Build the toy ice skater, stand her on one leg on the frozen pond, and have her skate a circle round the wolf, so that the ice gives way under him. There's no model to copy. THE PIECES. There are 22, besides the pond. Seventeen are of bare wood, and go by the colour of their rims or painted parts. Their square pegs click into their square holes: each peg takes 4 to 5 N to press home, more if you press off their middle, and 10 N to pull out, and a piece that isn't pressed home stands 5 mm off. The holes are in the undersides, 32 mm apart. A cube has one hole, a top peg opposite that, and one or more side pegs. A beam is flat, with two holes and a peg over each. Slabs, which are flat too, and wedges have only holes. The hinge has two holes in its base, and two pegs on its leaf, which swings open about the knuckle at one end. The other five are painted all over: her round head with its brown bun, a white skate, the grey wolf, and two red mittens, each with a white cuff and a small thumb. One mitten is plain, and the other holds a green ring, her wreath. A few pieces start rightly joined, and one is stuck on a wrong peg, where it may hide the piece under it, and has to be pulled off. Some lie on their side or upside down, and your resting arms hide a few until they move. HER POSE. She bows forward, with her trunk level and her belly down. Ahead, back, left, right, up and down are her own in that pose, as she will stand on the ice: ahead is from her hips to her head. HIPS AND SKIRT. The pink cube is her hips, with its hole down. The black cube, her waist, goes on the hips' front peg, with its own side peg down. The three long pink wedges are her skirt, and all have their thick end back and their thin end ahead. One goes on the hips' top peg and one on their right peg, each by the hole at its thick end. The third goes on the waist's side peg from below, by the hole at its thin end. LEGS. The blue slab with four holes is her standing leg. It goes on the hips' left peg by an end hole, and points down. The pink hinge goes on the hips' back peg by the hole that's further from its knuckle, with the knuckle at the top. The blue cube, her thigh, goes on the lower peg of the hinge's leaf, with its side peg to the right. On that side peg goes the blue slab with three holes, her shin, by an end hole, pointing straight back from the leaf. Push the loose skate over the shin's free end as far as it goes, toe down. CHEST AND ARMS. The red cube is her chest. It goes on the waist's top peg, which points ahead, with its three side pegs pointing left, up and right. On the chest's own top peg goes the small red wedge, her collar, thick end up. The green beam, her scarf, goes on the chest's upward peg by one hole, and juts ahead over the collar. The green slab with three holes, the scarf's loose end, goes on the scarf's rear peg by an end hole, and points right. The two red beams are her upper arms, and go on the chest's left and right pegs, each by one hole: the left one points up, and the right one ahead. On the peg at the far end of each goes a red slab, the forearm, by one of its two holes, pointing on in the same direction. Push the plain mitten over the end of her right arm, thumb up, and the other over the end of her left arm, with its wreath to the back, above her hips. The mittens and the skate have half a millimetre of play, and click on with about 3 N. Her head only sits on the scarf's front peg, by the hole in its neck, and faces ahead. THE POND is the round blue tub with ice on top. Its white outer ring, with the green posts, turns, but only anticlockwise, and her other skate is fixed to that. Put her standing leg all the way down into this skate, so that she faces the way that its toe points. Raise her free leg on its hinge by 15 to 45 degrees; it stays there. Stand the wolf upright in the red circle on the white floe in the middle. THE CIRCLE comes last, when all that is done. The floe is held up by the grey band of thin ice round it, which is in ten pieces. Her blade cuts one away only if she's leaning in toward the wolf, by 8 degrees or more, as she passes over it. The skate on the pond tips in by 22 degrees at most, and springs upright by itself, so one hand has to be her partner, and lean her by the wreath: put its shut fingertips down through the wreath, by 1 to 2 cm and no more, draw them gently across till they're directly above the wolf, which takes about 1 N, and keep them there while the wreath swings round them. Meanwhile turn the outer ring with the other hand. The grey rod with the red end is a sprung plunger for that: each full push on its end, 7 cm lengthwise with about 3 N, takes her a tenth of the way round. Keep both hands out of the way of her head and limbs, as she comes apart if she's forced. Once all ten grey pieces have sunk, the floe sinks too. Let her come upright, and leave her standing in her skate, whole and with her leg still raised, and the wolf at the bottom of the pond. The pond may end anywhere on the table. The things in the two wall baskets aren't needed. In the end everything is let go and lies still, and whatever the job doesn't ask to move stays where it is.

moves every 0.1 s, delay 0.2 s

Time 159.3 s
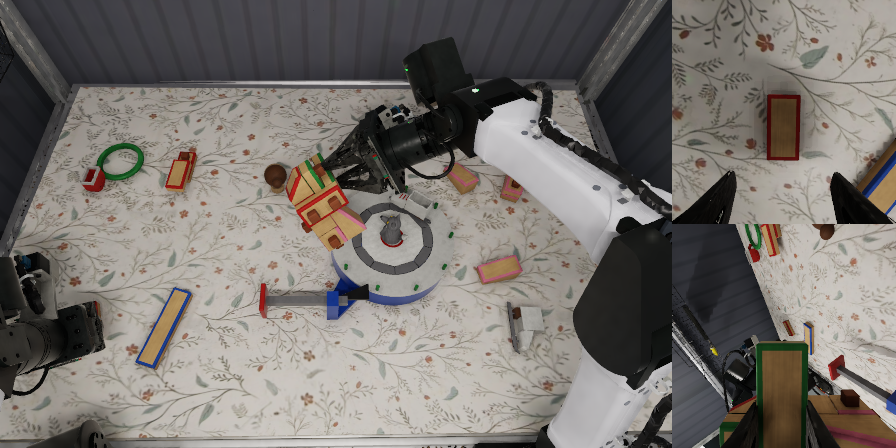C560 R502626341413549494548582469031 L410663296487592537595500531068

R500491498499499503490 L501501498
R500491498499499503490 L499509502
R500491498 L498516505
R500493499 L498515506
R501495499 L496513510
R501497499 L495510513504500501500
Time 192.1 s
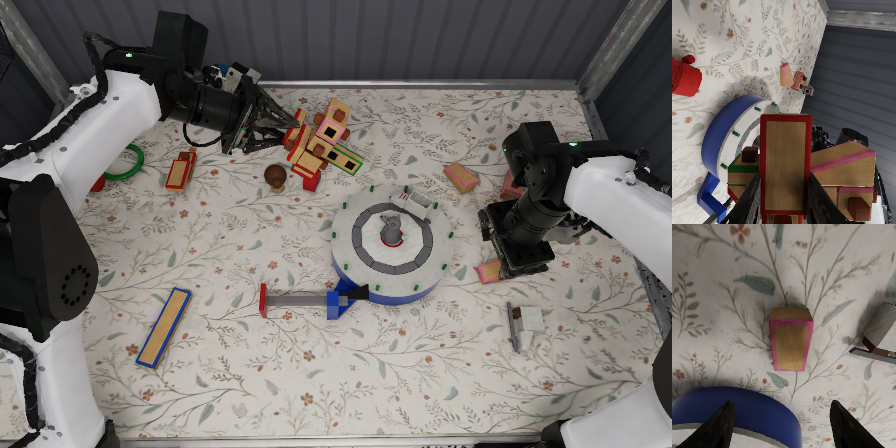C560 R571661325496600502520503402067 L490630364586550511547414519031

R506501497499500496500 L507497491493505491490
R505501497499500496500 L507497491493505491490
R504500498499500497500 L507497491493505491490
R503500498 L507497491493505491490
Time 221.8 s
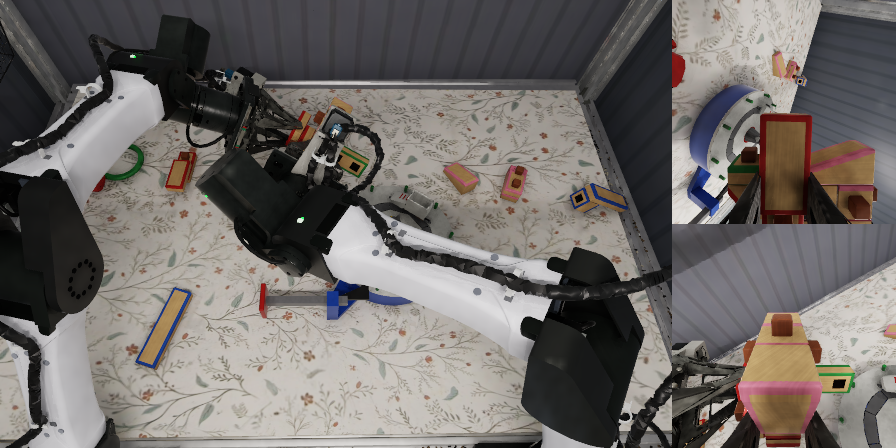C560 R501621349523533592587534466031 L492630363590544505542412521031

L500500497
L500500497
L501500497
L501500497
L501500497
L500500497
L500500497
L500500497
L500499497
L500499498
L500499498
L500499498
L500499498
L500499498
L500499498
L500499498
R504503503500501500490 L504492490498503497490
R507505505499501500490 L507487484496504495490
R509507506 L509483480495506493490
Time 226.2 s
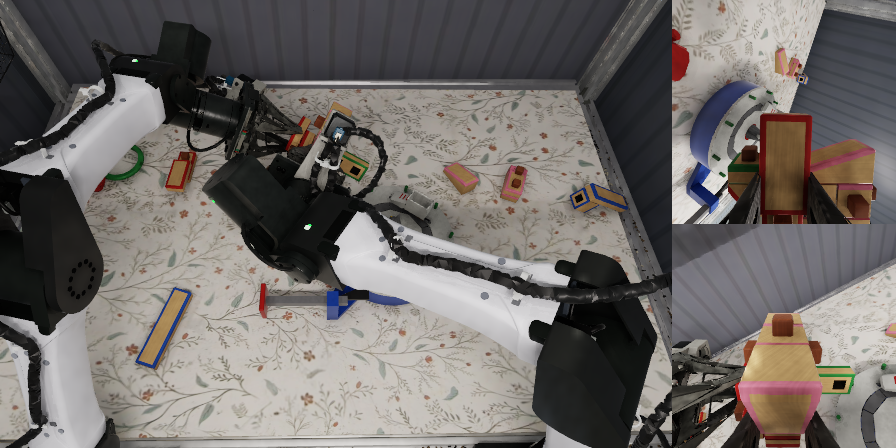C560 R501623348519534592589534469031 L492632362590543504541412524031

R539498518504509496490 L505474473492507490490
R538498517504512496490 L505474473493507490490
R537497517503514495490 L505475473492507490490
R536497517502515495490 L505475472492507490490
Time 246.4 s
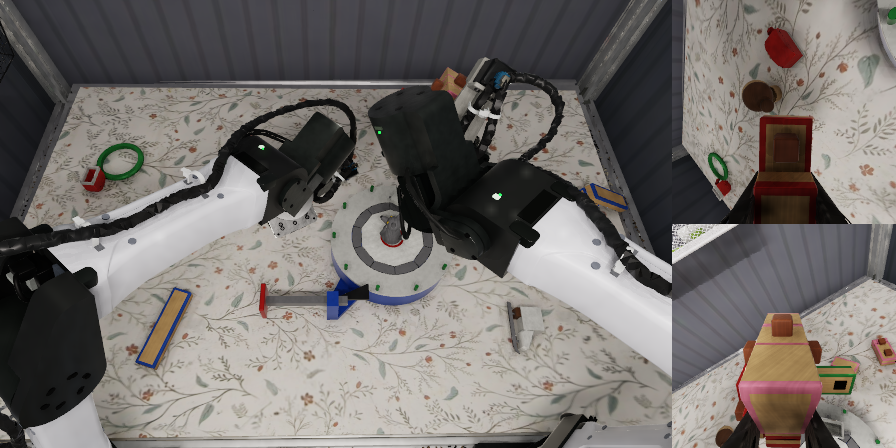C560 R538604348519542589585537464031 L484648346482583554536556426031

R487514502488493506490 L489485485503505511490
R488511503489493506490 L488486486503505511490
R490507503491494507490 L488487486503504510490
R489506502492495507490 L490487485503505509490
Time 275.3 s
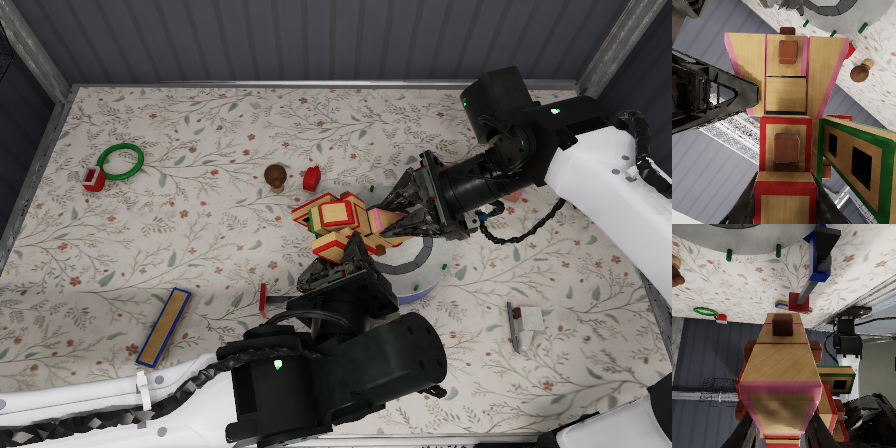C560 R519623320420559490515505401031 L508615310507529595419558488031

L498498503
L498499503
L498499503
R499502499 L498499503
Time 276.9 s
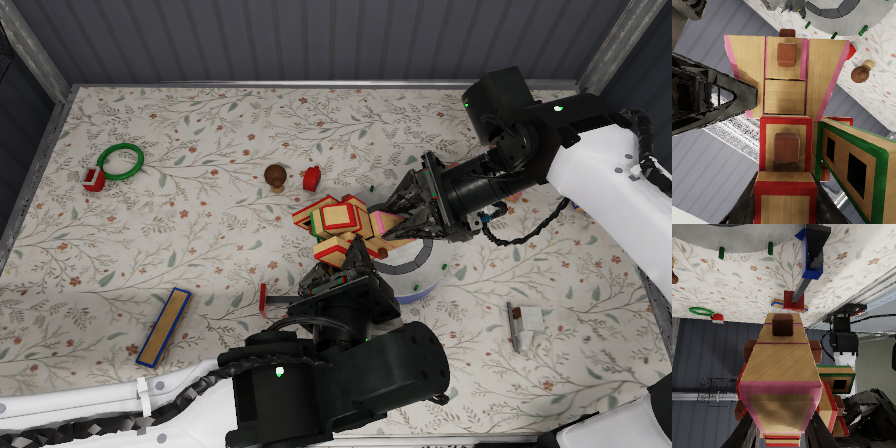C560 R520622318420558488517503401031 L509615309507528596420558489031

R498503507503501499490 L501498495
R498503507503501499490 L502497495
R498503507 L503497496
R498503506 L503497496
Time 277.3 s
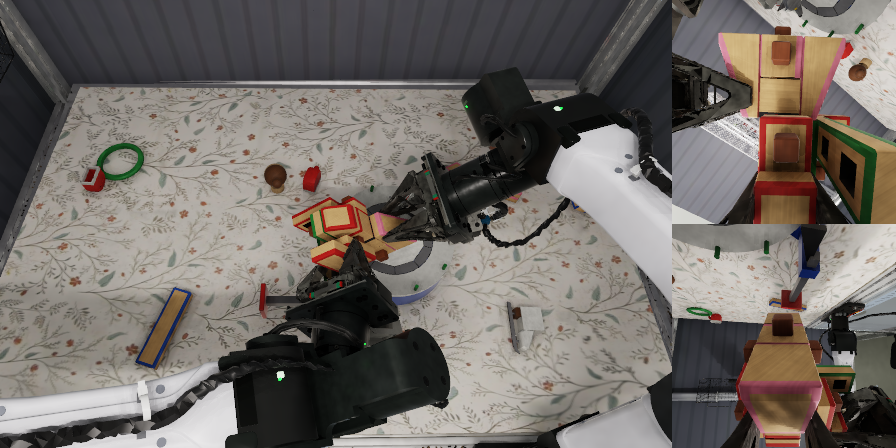C560 R520622318420558487517502401031 L508615308506528596419558488031

R499503506 L503497496
R499503506 L503497496
R499503506 L503497496
R499503507 L504498496
R499503507 L503499497
R499503507 L503501498
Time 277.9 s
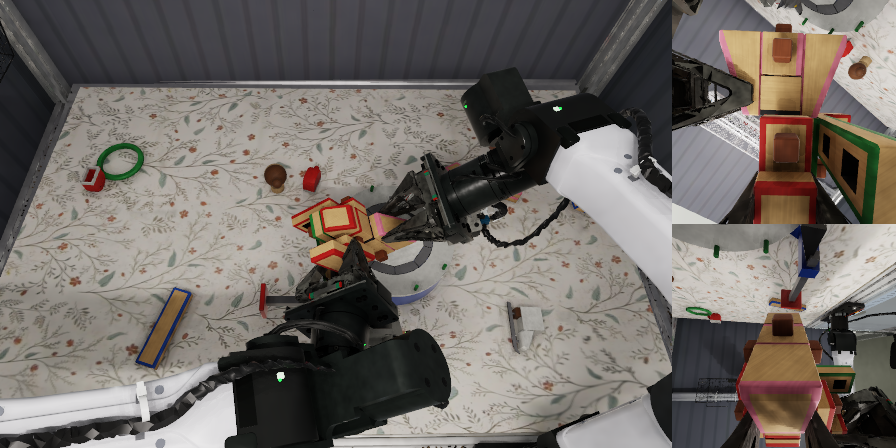C560 R520622317420558487517502402031 L508614308505528596419558488031

R499503507 L503501499
R500503507 L503501499
R500503507 L503502499
R500503507 L504502499
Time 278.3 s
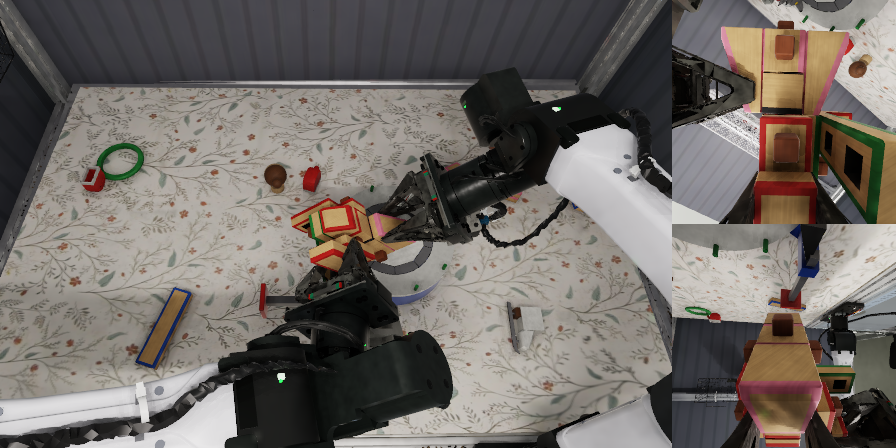C560 R519622317420558487517502402031 L507614308505527596419558488031

R500503507 L504502499
R500503507 L504502499
R500503507 L504502499
R500503507 L504502499
R500503506 L504502499
R500503506 L504503498
R501503504 L504503498
R501503504 L504503499
R501503503 L504503499
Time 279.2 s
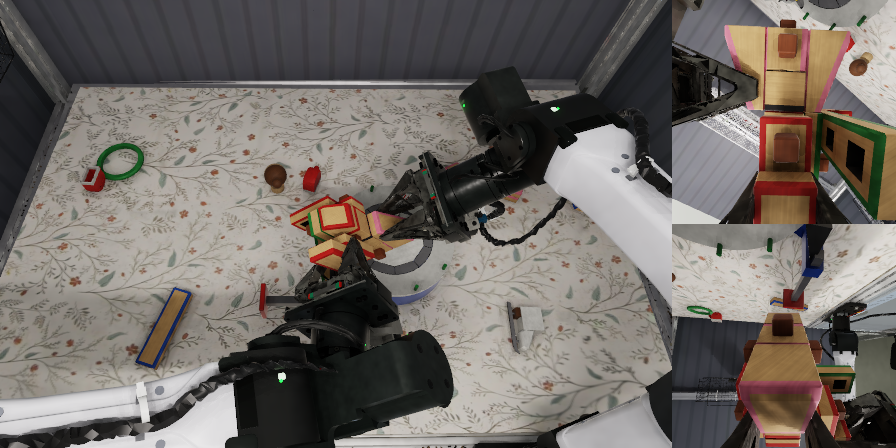C560 R519622318419558488517503402031 L507614308504527596420558488031

R502503503 L504503499
R502503503 L504503499
R502503503 L504503499
R502503503 L503503499
R502503503 L503502499
R502503503 L502501499
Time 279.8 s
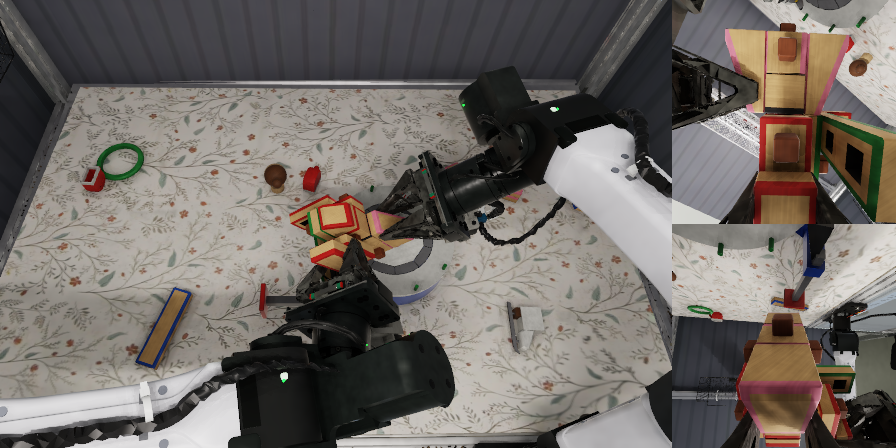C560 R519622318419558488517503402031 L508614308504527596419558488031

R502502503 L502501499
R502502502 L502501499
R501501502 L502501498
L502501499
L502501499
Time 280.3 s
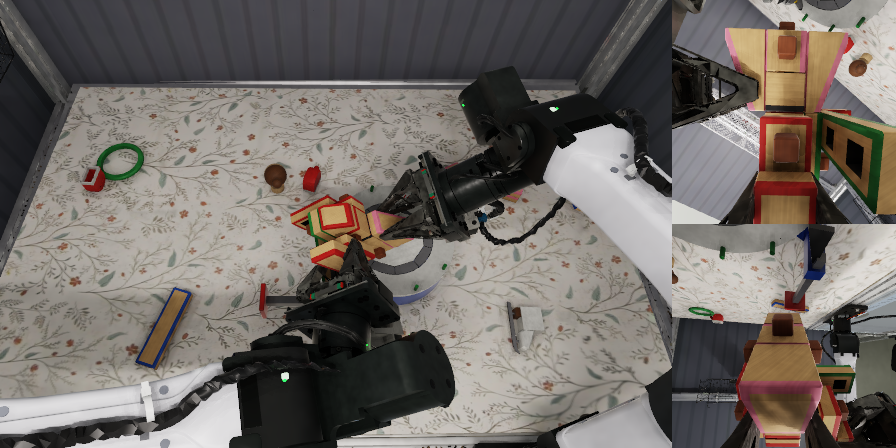C560 R519623319420559488517503401031 L508614308504527596419558488031

L502501499
L502501499
L502501499
L502501499
L502501499
L502501500
L501502501
L500502502499501499490
L500502503
L499503503498501500490
L499504503497501500490
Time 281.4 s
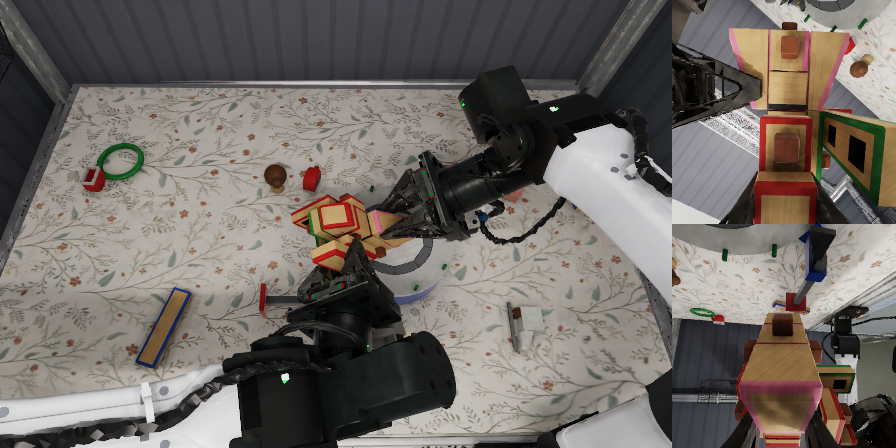C560 R519623319420559489516504401031 L508614308505527596420559488031

L498504503
L498503503
L498503502
L498502502
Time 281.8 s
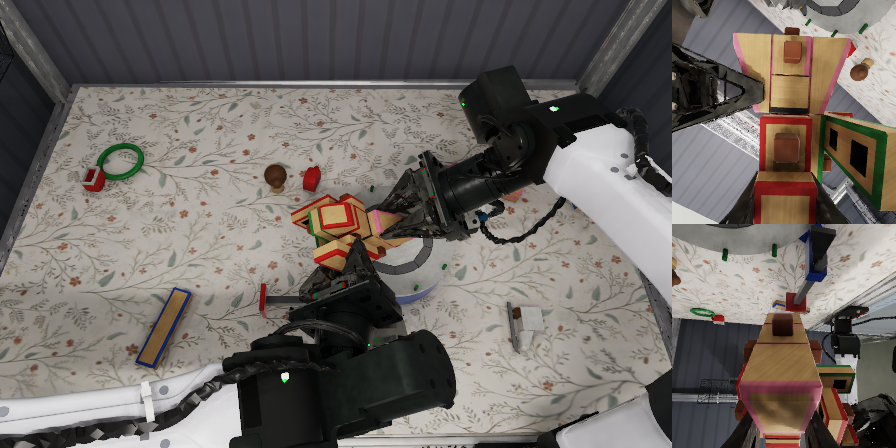C560 R519623319420559489516504401031 L509614308506528596420559488031

L497502502
L497502502
L497502502
L497502502
L497502502
L497502502
L498501501
hold
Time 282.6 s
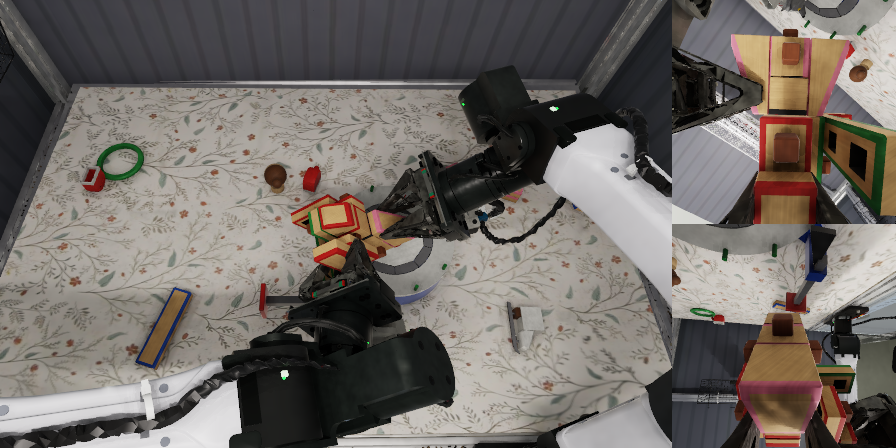C560 R519623319420559489516504401031 L509615308506529596420559487031

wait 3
L499499501
L498499501
L499498501
L499498501
hold
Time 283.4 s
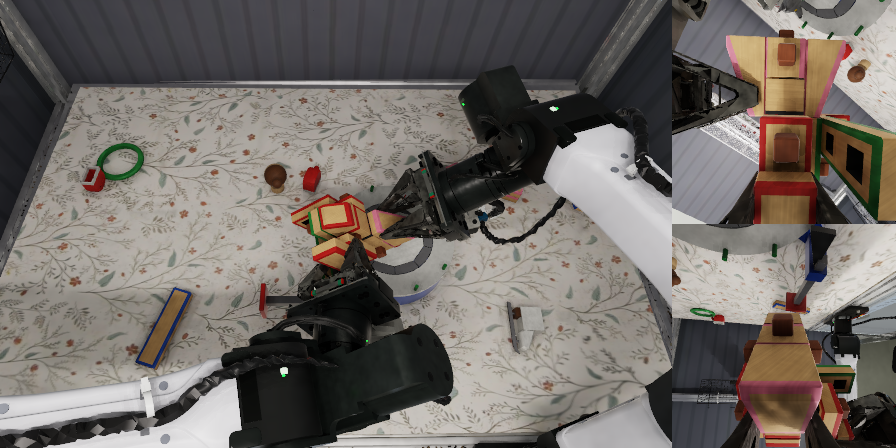C560 R519623319420559489516504401031 L508615309506529595420558487031

hold
hold
hold
hold
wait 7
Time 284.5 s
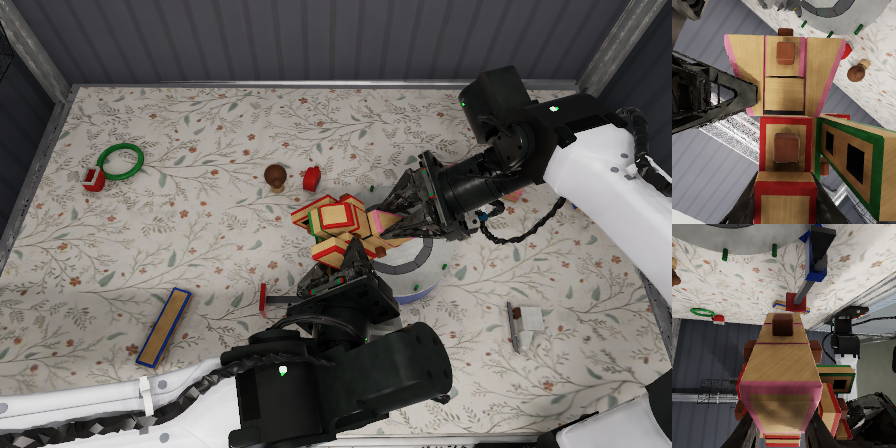C560 R519623319420559489516504401031 L508615309506529595420558487031

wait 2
L500501500501500500490
L501501500
hold
L499502499
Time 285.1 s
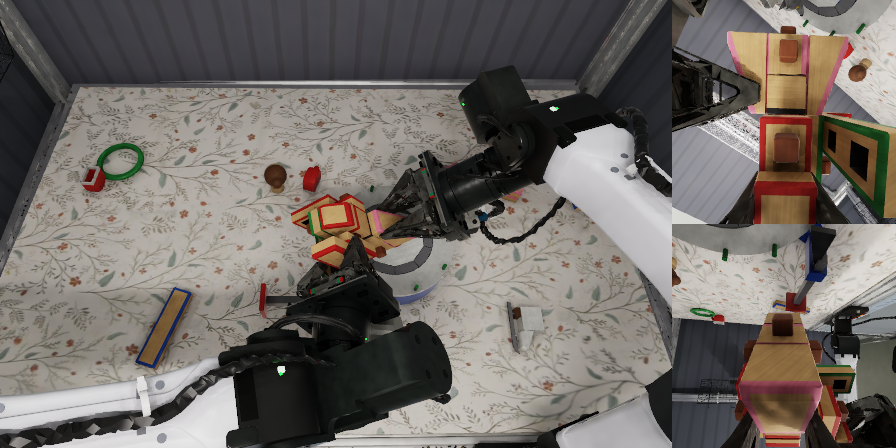C560 R519623319420559489516504401031 L508614309506529596420559487031

L499503499
L499503499
L499503499
L499503499
L499503499
L499503499
L499503499
L499503499
L499503499
L498503500
L498502500
hold
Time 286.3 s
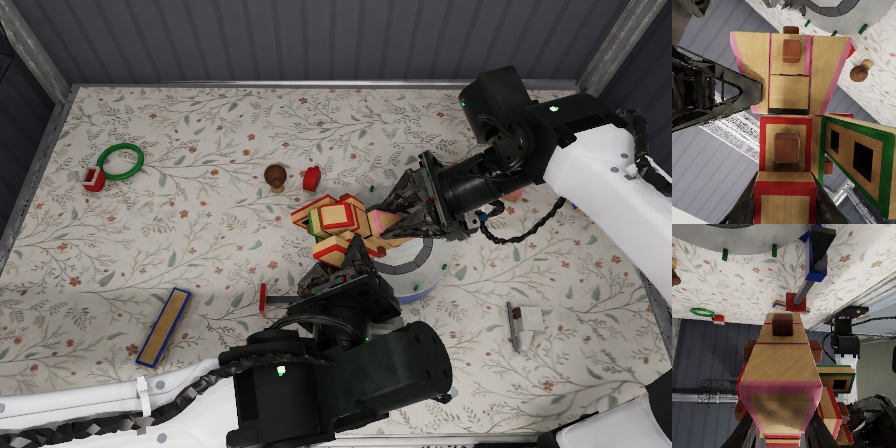C560 R519623319420559489516504401031 L508615309506529596420559488031

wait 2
L499499502
L498499503
L498499504
L498499505
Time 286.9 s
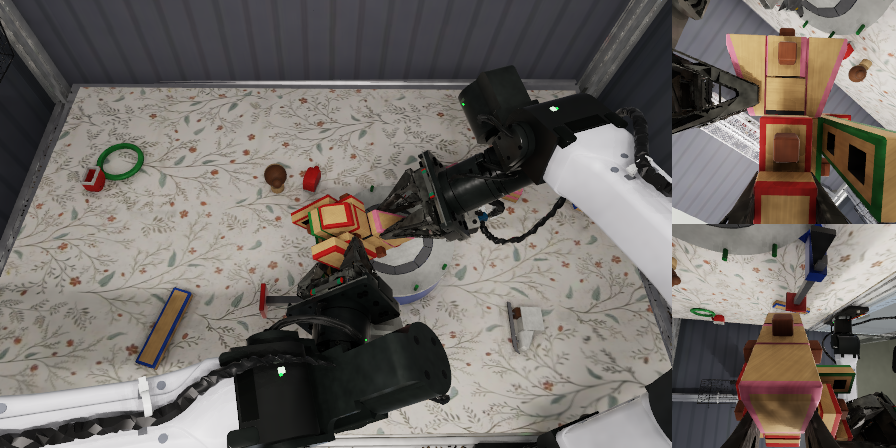C560 R519623319420559489516504401031 L508615309506529596420558488031

L498499505
L498498504
L499499502
L499499502
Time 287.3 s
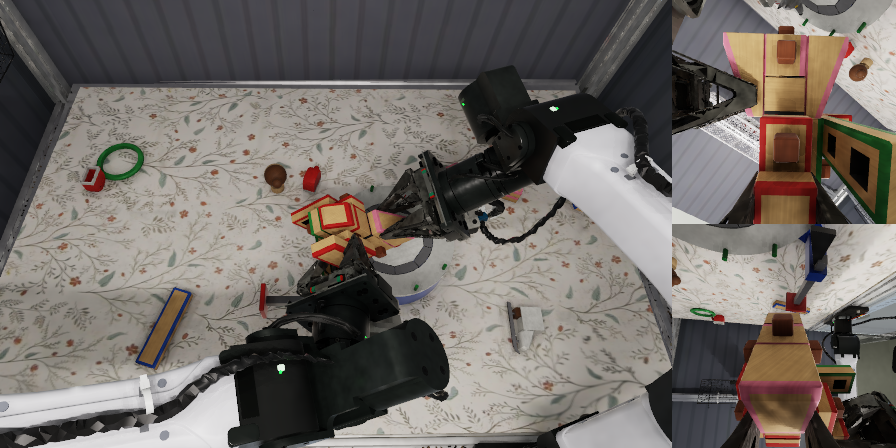C560 R519623319420559489516504401031 L508615310506528596419558488031

L499499502
L499499502
L499499502
L499499502
L499499502
L499499502
L499499501
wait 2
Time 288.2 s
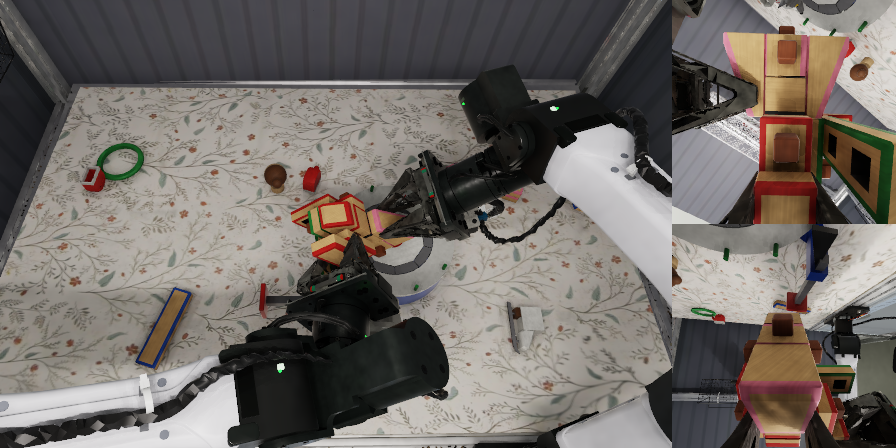C560 R519623319420559489516504401031 L508615310506528596419558488031

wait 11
R502503494497500499490 L495496503502497500490
R503505489495499498490 L490492505504495500490
R504507489495499497490 L488490506505494499490
R505510489494500496490 L486487506506493499490
R504510488494499496490 L489487506506493498490
R503510490495499496490 L494487504505495496490
R504509491496499496490 L491489504505494499490
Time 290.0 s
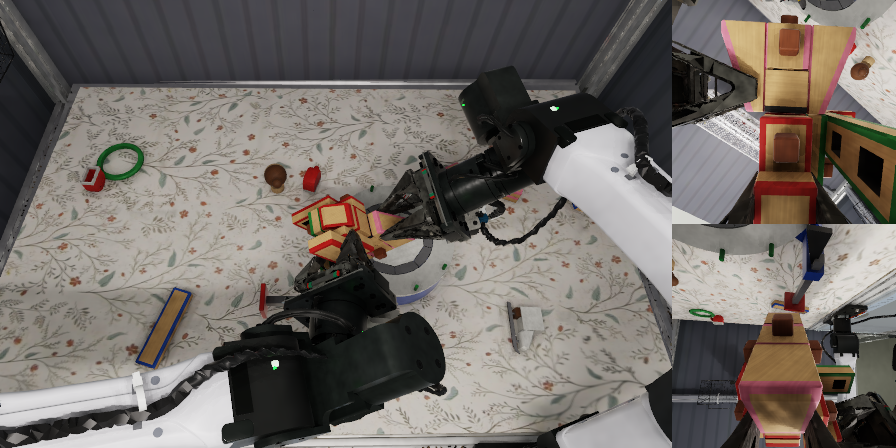C560 R519623319420559488516502401031 L507614311506528596421559487031

R505509492496500496490 L489490504505493501490
R504506492496500497490 L488494504504494503490
R503503492497500499490 L487498504503494505490
R504506492496500497490 L488494504504494503490
R505509492496500496490 L489490504505494501490
R503506493497500497490 L492493503504495501490
R502504494497499499490 L494496502503496501490
R500502495498499500490 L496498501502497501490
R499500495 L498500500501498501490
R499500495499499501490
R499500498500500501490 L499501501501499501490
R500500501501500501490 L501502501500500501490
R500500503502501501490 L502503501
R500500502 L502502501
L502502501
L502502500
L502502500
L502502500
L502502500
L502502500
L502502500
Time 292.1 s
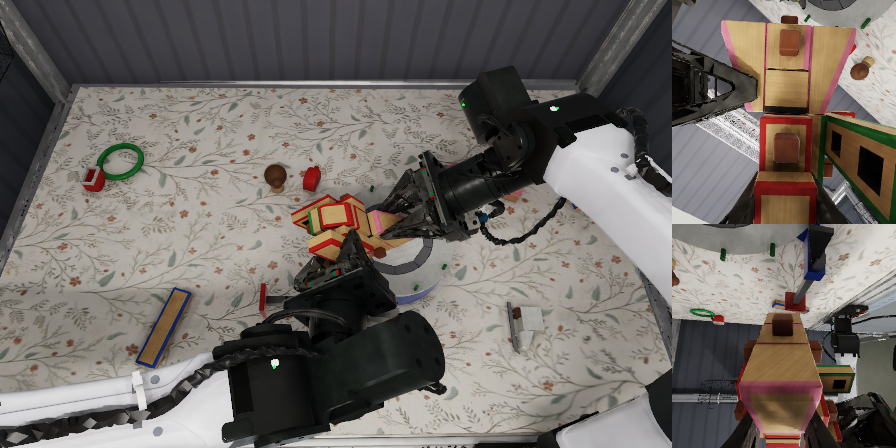C560 R519623319420559489516503401031 L507614311506528596421559487031

L502502500
L502501500
L502502500
L502502500
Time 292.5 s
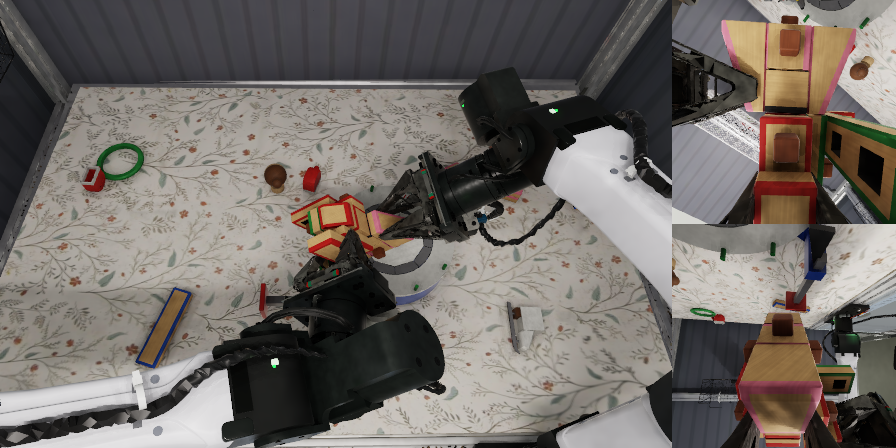C560 R519623319420559489516503401031 L507614311506528596420559487031

L502502500
R498495486495497502490 L496502505501499503490
R496490473489495504490 L489503511501497505490
R496489466485494504490 L484500514502494505490
R496489459482494504490 L480497516503492504490
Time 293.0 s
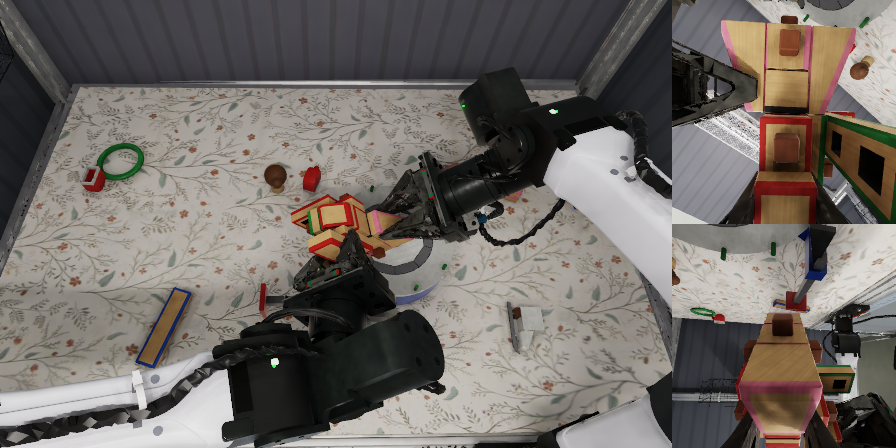C560 R519623319420558489516503401031 L507614311505528596420558487031

R496488461483494504490 L480497514503492504490
R496488462483494504490 L480498514503492503490
R496488462483494504490 L480498515504491503490
R496488462483494504490 L480498516504491503490
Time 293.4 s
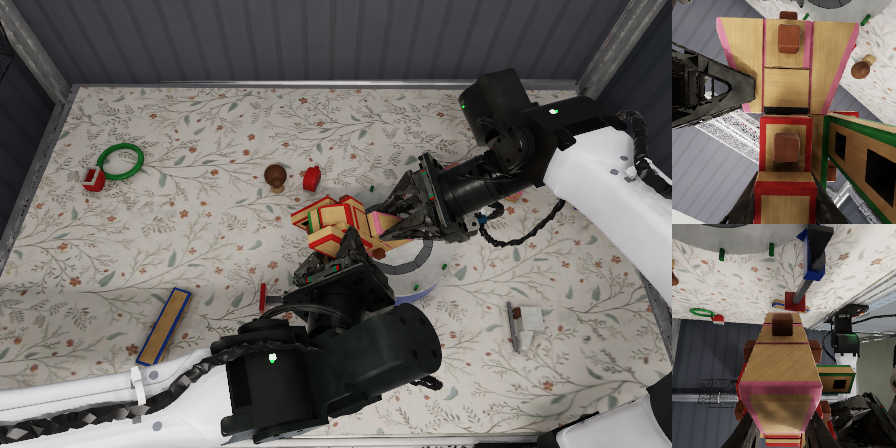C560 R519623319420559489516503401031 L507614312506529596419558488031

R496488462483494504490 L480498516504491503490
R496488461483494504490 L480497516504491503490
R496489469487495504490 L485501512502493503490
R497490476490496504490 L489503509501495502490
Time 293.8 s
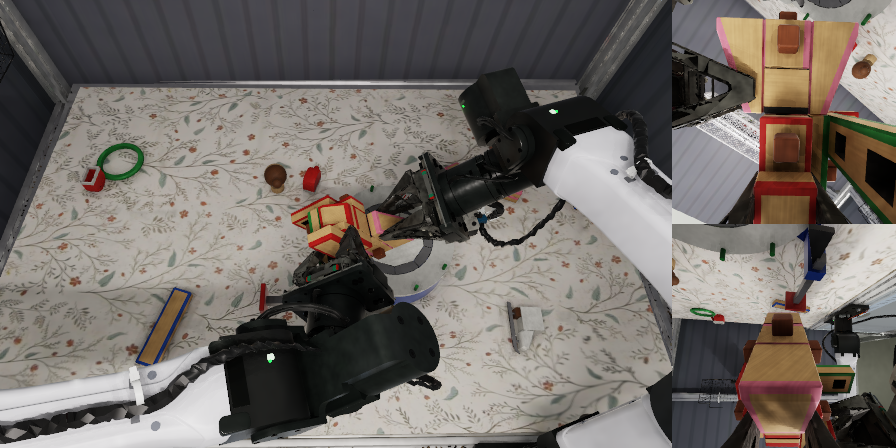C560 R519623319420559489516503401031 L507614312506528596419557488031

R497490481492496504490 L492505507500497502490
R497490485494497504490 L494506505499498503490
R497490484494497504490 L494506505499498503490
R497490488496497504490 L496507504499498503490
R497490491497498504490 L498508503499499503490
R497490494499498504490 L499509501498500503490
R497490496500498504490 L501510500498501503490
R497490499501499504490 L502511499497502503490
R497491499501499504490 L503512498497502503490
R497491499501499504490 L503512499497502503490
R497491499501499504490 L503511499497502503490
R497491499501499504490 L503511499497502503490
R497491499501499504490 L503512499497502503490
R497491499501499504490 L503512499497502503490
R497491499501499503490 L503511499497502503490
R497491499501499503490 L503512498497502503490
R498491499501499503490 L503511499497502503490
R498491499501499503490 L503512499497502503490
R498491499501499503490 L503511498497502503490
R498491499501499503490 L503512499497502503490
R498491499501499503490 L503512499497502503490
R497491499501499503490 L503511499497502503490
R497492499501499503490 L503512498497502503490
R498492499501499503490 L503512498497502503490
R498492499501499503490 L503512499497502503490
R498492499501499503490 L503512499497502503490
R497492499501499503490 L503512499497502503490
R498492499501499503490 L503512498497502503490
R498492499501499503490 L503512498497502503490
R498492499501499503490 L502512499497502503490
R497492499501499503490 L503512498497502503490
R497492499501499503490 L502511498497502503490
R498492499501499503490 L502512499497502503490
R498492499501499503490 L502512498497502503490
R504506503500501497490 L501497499501500498490
R510520506499503490490 L500483500504498493490
R510522506498503489490 L500481500505497493490
R509521505498502490517 L500482500505497493490
R509521505498502490517 L500482500504497493490
R509522504498502490515 L500483500504498493490
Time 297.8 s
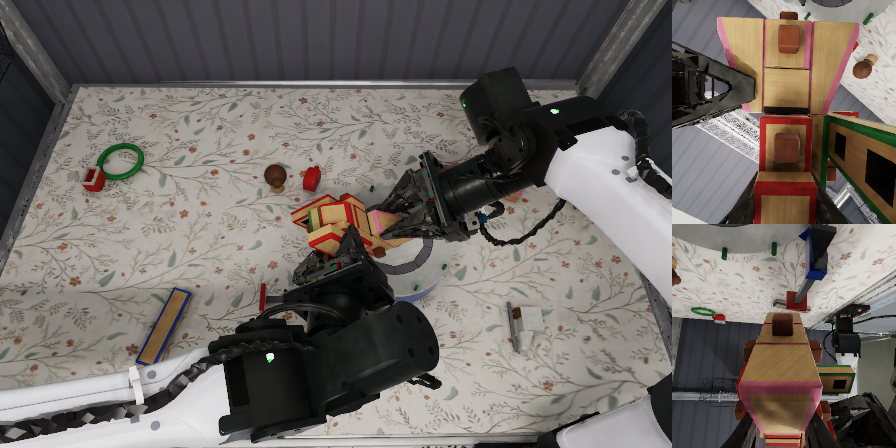C560 R519623319420558490516504401031 L507614312506528596419558488031

R510524504498503489500 L500483500504498493490
R510526504497503488500 L500483500504498493490
R510526504497503488500 L500483500504498493490
R518522506497503488500 L500483500504498493490
